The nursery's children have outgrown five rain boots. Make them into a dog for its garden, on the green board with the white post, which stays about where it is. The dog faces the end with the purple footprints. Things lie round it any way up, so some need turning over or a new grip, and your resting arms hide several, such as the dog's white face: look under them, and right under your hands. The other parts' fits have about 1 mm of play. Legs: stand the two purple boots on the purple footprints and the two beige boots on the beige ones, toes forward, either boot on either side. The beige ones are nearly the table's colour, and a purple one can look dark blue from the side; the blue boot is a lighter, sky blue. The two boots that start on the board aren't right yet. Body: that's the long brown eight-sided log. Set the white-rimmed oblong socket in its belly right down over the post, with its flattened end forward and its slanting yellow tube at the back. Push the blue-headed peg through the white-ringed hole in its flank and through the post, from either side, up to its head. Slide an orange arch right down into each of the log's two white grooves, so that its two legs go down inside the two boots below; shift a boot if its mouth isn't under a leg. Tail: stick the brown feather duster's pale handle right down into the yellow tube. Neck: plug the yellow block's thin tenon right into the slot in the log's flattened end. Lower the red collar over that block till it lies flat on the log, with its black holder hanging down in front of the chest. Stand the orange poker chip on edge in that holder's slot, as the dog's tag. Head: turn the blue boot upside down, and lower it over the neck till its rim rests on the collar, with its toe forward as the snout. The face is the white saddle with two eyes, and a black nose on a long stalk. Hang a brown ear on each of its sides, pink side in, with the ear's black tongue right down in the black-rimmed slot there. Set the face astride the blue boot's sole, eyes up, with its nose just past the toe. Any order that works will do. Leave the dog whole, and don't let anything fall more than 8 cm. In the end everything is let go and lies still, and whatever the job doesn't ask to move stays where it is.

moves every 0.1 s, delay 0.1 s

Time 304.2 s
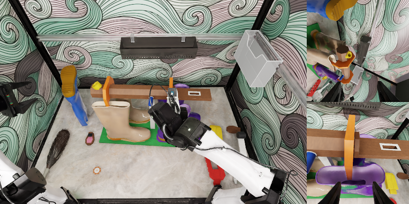C550 R523644356513548587599489491050 L395611351542537583492410544057

R524475492501498517508
R525479494501498516508
R533481495499499516505
R523476495503498515500
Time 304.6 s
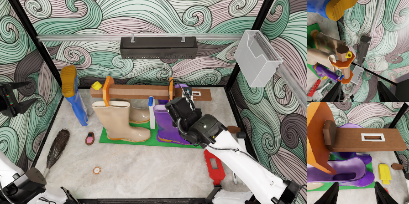C550 R535647355515559579599492488058 L395611351542537583492410544057

R519478495504496513505
R520482498503496512505
R528484500502498512500
R518480501506497511500
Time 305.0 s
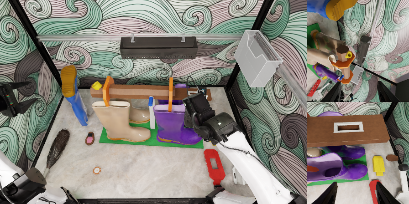C550 R547651353516569571598495483063 L395611351542537583492410544057

R514482502506495510500
R515486504506495509500
R524489506505497509500
R514484507508496507500
